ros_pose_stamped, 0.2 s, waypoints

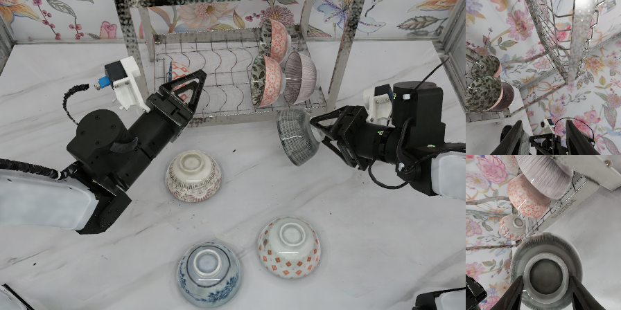R 343 -172 128, 62 62 -49, -15 -52 -84, 49. L 345 49 248, 78 -60 17, -40 -27 88, 46. Camera -123 -3 708, 58 -1 -81, -1 -100 0
right_pose: {position: {x: 0.3427, y: -0.1718, z: 0.1277}, orientation: {x: -0.834, y: 0.224, z: -0.252, w: 0.437}}
right_gripper: {position: 0.0492}
left_pose: {position: {x: 0.3452, y: 0.0493, z: 0.2485}, orientation: {x: 0.628, y: 0.144, z: 0.491, w: 0.587}}
left_gripper: {position: 0.0457}

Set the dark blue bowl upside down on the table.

right_pose: {position: {x: 0.3441, y: -0.1741, z: 0.1251}, orientation: {x: -0.870, y: 0.200, z: -0.268, w: 0.363}}
right_gripper: {position: 0.0054}
left_pose: {position: {x: 0.3453, y: 0.0751, z: 0.2446}, orientation: {x: 0.638, y: 0.158, z: 0.494, w: 0.570}}
left_gripper: {position: 0.0461}
